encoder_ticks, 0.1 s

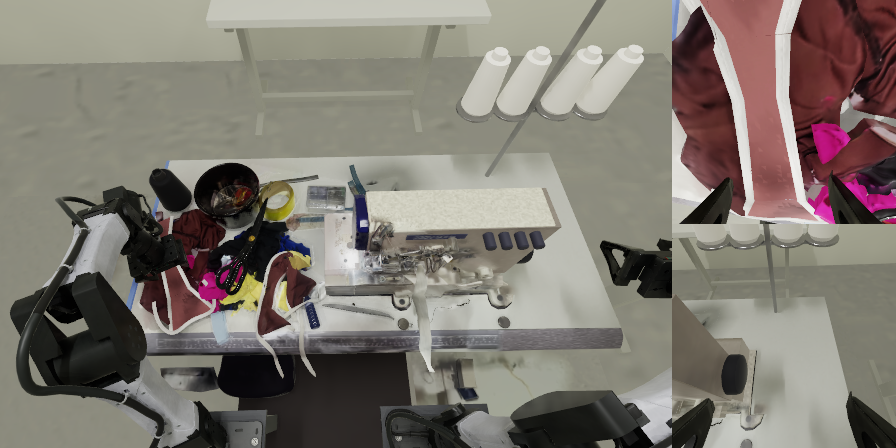R joints -65 92 96 -61 -49 -48, 272 -514 312, 84 -1 -54, -2 -100 -2, 92. L joints 22 116 87 -62 3 -2, 352 363 58, 1 -4 -100, 41 -91 4, 67. Camera 57 -20 816, 47 -1 -88, -3 -100 0
1307,3100,3141,1359,1491,1506,92,2295,3365,3039,1342,2081,2020,67

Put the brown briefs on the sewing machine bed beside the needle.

1307,3100,3141,1359,1491,1506,92,2305,3392,3071,1342,2057,1974,66
